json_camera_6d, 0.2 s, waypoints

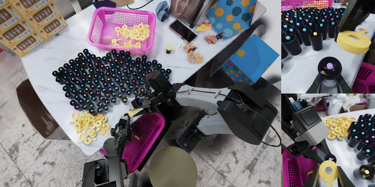R -32 85 688, -79 53 31, -46 -84 28, 31. L -68 126 745, 21 -76 62, 97 22 -6, 26. Camera 762, 1 -31 -95
{"right": {"position": [-0.032, 0.085, 0.688], "rotation": [-0.414, -0.077, -0.907, -0.456, -0.845, 0.280], "gripper": 0.031}, "left": {"position": [-0.068, 0.126, 0.745], "rotation": [0.086, -0.612, -0.786, 0.974, 0.217, -0.062], "gripper": 0.026}}

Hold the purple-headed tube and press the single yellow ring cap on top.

{"right": {"position": [-0.032, 0.088, 0.695], "rotation": [-0.437, -0.086, -0.895, -0.449, -0.842, 0.300], "gripper": 0.026}, "left": {"position": [-0.067, 0.133, 0.744], "rotation": [0.081, -0.620, -0.781, 0.974, 0.214, -0.068], "gripper": 0.015}}
